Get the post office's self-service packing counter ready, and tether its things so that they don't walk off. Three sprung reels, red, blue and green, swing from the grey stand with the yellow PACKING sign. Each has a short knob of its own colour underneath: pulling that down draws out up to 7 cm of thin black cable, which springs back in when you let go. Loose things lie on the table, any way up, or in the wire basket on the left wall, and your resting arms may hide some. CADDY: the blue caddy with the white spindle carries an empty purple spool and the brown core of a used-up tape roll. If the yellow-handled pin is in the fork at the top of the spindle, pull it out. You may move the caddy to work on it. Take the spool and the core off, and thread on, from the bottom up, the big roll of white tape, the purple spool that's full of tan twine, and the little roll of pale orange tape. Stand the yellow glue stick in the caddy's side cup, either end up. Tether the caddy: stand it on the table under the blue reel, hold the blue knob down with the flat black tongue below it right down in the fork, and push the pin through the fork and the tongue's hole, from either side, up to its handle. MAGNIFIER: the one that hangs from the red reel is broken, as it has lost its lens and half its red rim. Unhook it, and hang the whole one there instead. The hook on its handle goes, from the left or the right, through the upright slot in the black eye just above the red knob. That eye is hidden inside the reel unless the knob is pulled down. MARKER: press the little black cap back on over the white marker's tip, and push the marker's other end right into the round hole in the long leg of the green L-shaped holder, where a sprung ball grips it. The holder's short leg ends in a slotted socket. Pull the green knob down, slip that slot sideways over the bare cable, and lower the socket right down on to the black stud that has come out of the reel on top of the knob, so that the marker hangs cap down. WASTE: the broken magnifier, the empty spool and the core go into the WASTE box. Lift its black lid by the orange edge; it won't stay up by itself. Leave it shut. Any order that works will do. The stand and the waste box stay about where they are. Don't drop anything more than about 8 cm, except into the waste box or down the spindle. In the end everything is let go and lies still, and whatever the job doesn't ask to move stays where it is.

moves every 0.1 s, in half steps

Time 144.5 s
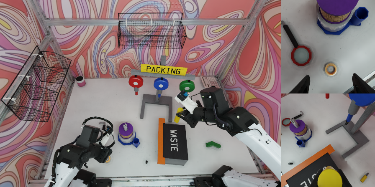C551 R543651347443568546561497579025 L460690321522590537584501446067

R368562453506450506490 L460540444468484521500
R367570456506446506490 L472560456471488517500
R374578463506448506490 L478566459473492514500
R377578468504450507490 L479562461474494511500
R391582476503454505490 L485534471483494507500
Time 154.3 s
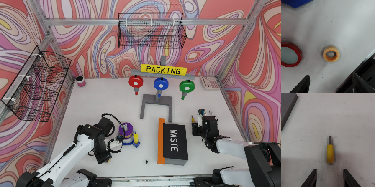C551 R586709366499566575600500502041 L457701317499600500551501414066

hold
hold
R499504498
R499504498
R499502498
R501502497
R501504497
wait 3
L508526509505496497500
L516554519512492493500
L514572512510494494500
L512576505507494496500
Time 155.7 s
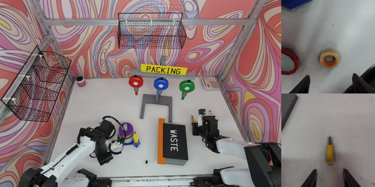C551 R586709366499566575600500502041 L458707318500600502552502414066

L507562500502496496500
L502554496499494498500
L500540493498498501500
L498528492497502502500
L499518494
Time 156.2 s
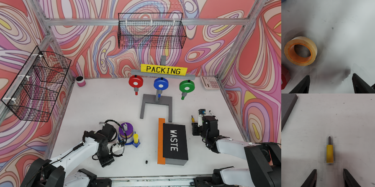C551 R586709366499566575600500502041 L458715318499600501552501414066

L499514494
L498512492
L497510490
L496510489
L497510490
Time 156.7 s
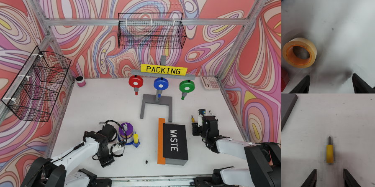C551 R586709366499566575600500502041 L458716317499600500551501414066

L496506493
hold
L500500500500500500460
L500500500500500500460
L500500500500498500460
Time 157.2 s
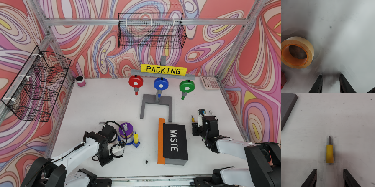C551 R586709366499566575600500502041 L458716317499600500551501414022

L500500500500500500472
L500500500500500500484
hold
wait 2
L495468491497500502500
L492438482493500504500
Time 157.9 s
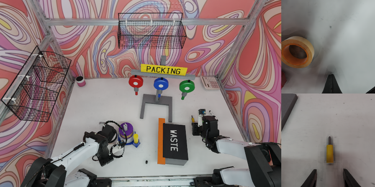C551 R586709366499566575600500502041 L458715316499600500551500414000

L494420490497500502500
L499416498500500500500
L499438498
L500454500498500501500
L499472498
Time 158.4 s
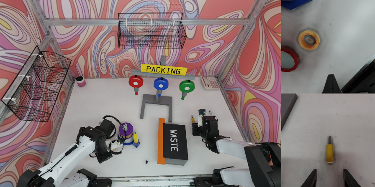C551 R586709366499566575600500502041 L458703317499600501551501414000

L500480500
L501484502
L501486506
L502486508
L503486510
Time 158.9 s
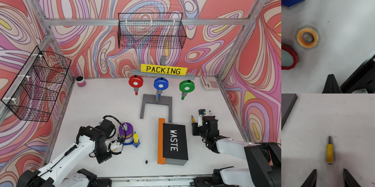C551 R586709366499566575600500502041 L458703316499600500551500414000

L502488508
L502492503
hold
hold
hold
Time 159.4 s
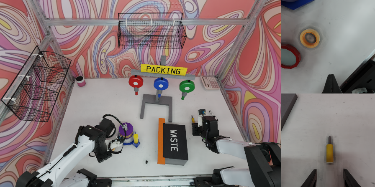C551 R586709366499566575600500502041 L458701317499600501551501414000

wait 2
L509498515503528489540
L519498528504556479540
L518494538505570474540
L517492544505576474527
L512488544507576473519
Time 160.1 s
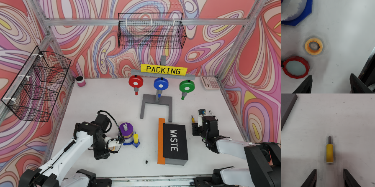C551 R586709366499566575600500502041 L458700321507600500529498404059

L512486544507578473506
L509486534503574470500
L508488525498570473500
L504490530501558478500
L503494540505548481500
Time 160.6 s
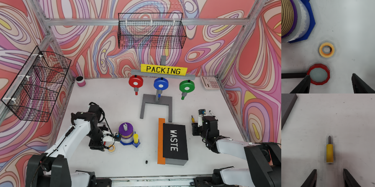C551 R586709366499566575600500502041 L457697331519598497488500401065

L509516520503536485500
L518540499500528488500
L522538487497516490500
L522530482493508492500
L519518489495502491500
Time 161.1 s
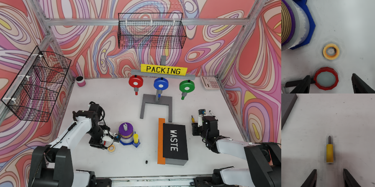C551 R586709366499566575600500502041 L458700333521598497476502403065

L514514489495500491500
L511512487493500492500
L511514484493500492500
L511514484491500493500
L508512486492500495500
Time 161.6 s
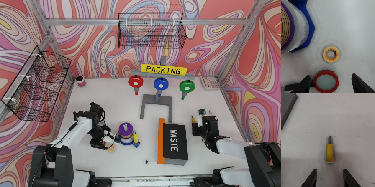C551 R586709366499566575600500502041 L459701332523597495476501403065

L507506491495500496500
L504502495
hold
hold
hold
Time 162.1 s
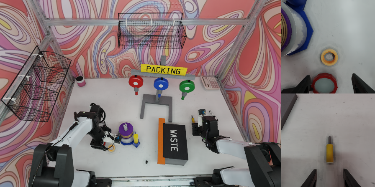C551 R586709366499566575600500502041 L460702332524597494476500403065

hold
L506524515507498500500
L517548529516496500500
L520566518512496500500
L519568509504498500500
L512552505501498502500
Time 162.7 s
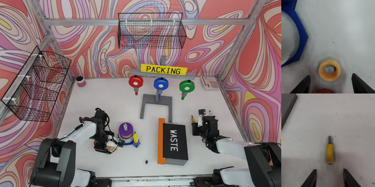C551 R586709366499566575600500502041 L463712330524597494474501403065

L508538502500498500500
L503520505
L502508508
L502502508
L501502506
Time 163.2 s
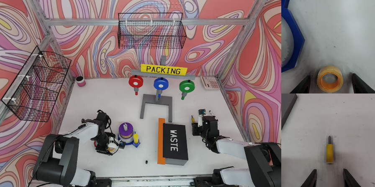C551 R586709366499566575600500502041 L463716330524597495474501403065

L500502504500498500460
L499500503500498500460
L499500503500498500460
L499500503500498500464
L499500503500498500464
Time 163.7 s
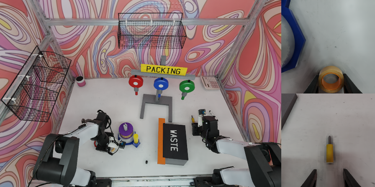C551 R586709366499566575600500502041 L463716331524597495475501403037

L498500501500498500464
L498462492497500502490
L496422481490500503490
L499404494497500502490
L500402507504500500490
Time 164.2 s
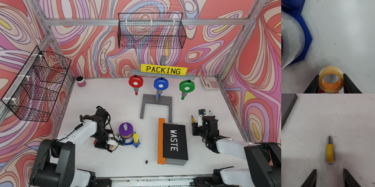C551 R586709366499566575600500502041 L464706332525597496476502403037

L498442497
L497472488
L496488486
L499488494
L499488498
